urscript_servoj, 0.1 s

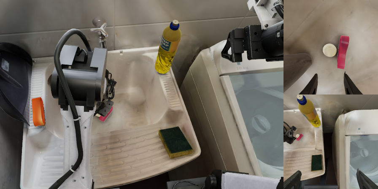R joints -12 77 99 -85 -5 -12, 273 -224 567, 48 -1 -88, 1 -100 2, 92. L joints -8 139 65 -4 -3 25, 395 135 90, 22 3 -98, -53 -83 -15, 43. Camera -18 92 902, 49 -16 -86, -13 -99 11
servoj([-0.2181, 1.3364, 1.7316, -1.4748, -0.0842, -0.2081]) # right
rq_move(0) # right
servoj([-0.1453, 2.4333, 1.1389, -0.0694, -0.0558, 0.4437]) # left
rq_move(136) # left

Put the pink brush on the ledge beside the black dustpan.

servoj([-0.1793, 2.4854, 1.1610, -0.0378, -0.0433, 0.4610]) # left
rq_move(134) # left
